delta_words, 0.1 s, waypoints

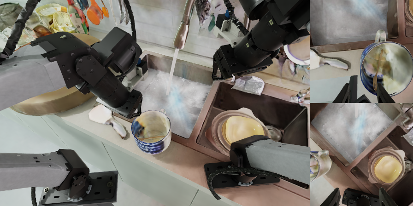R 167 310 350, -16 91 38, 95 4 32, 56. L -76 398 310, 24 93 27, 84 -7 -54, 40. Camera 722, -3 77 64, 100 3 0

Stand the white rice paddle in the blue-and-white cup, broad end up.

R right 3 up 5 away 12 tipaway 3 cw 1 tipright 1 open 1 L left 20 down 7 away 11 tipnear 1 ccw 11 tipleft 1 open 3
